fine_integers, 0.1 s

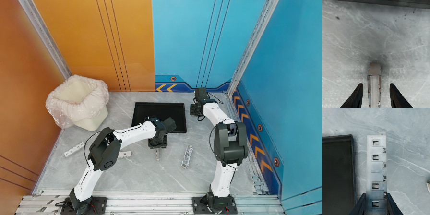R 481 -277 105, 51 -5 -86, -12 -99 -1, 31. L 293 -39 25, 12 1 -99, 4 -100 0, 41. Camera -122 -57 871, 64 0 -77, 0 -100 0
48132,-27689,10454,30032,-1799,8374,3066,29276,-3854,2524,-31309,-693,-1826,4078

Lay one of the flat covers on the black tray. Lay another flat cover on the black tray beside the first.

48132,-27689,10455,30032,-1799,8374,2056,29330,-3761,2437,-31245,-630,-1901,4052
